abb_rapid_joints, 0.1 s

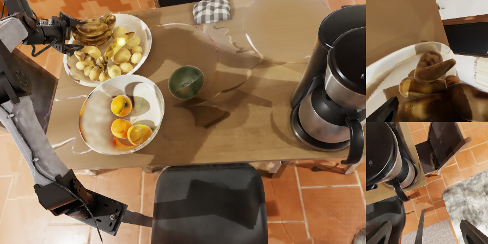R joints -12 77 100 -83 -5 -12, 282 -354 324, 49 0 -87, 2 -100 1, 92. L joints 40 141 116 -35 41 -44, 508 591 69, 69 -26 -67, 64 -20 74, 80. Camera 45 -75 689, 35 29 -89, 33 -93 -17
T_ROB_R: MoveAbsJ [-12.2,77.0,99.8,-83.4,-5.3,-12.1], vmax, fine, tool0;
T_ROB_R: g_MoveTo 92.0;
T_ROB_L: MoveAbsJ [40.1,140.6,115.9,-35.5,40.6,-43.5], vmax, fine, tool0;
T_ROB_L: g_MoveTo 80.3;

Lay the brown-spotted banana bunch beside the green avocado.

T_ROB_L: MoveAbsJ [40.3,140.4,116.1,-35.3,40.8,-43.5], vmax, fine, tool0;
T_ROB_L: g_MoveTo 75.7;
